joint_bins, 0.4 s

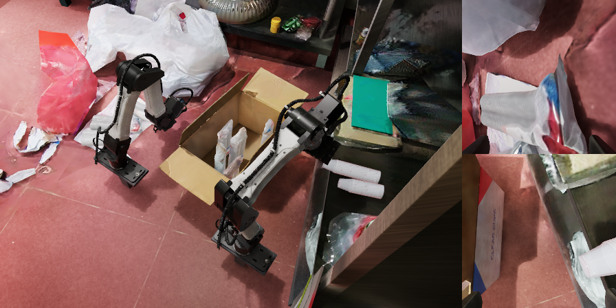R joints -13 77 99 -85 -7 -10, 272 -322 461, 48 0 -88, -2 -100 -1, 94. L joints -6 123 29 33 -45 18, 312 368 75, 41 67 -62, 0 -67 -74, 75. Camera -335 -450 1314, 44 30 -84, 57 -82 1

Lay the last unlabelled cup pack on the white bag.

128 128 128 128 128 128 255 127 66 148 47 126 127 205
